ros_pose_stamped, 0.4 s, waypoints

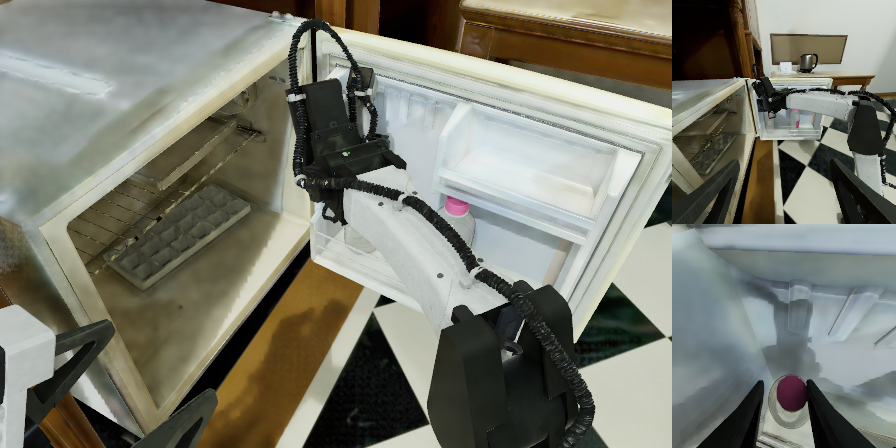R 509 48 321, 90 -13 -42, -15 -99 -1, 44. L 52 141 454, 91 -42 -4, -42 -91 0, 91. Camera -99 -4 744, 72 11 -69, 14 -99 0
right_pose: {position: {x: 0.5093, y: 0.0477, z: 0.3206}, orientation: {x: 0.839, y: -0.066, z: 0.540, w: 0.035}}
right_gripper: {position: 0.0440}
left_pose: {position: {x: 0.0523, y: 0.1410, z: 0.4535}, orientation: {x: 0.704, y: -0.154, z: 0.677, w: 0.148}}
left_gripper: {position: 0.0913}

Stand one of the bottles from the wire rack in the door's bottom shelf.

right_pose: {position: {x: 0.5049, y: 0.0492, z: 0.3048}, orientation: {x: 0.854, y: -0.051, z: 0.517, w: 0.036}}
right_gripper: {position: 0.0443}
left_pose: {position: {x: 0.0522, y: 0.1412, z: 0.4535}, orientation: {x: 0.704, y: -0.154, z: 0.677, w: 0.147}}
left_gripper: {position: 0.0918}
